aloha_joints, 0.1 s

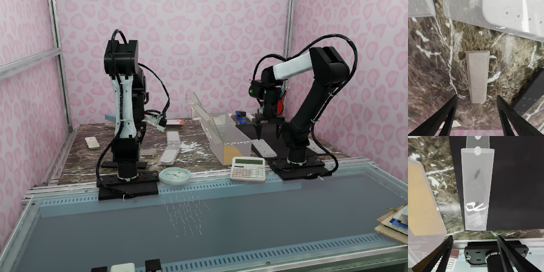R joints 22 62 40 -67 0 25, 140 -245 80, 2 1 -100, -5 -100 -1, 74. L joints -10 93 58 -54 0 86, 268 255 56, 1 0 -100, -99 10 -1, 65. Camera -1050 275 520, 92 -20 -32, -21 -98 0
[-0.176, 1.622, 1.011, -0.945, -0.006, 1.497, 0.72, 0.384, 1.083, 0.695, -1.161, 0.005, 0.437, 0.81]

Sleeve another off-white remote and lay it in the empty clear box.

[-0.186, 1.692, 0.948, -0.819, -0.003, 1.475, 0.73, 0.421, 1.131, 0.567, -0.960, 0.011, 0.499, 0.81]
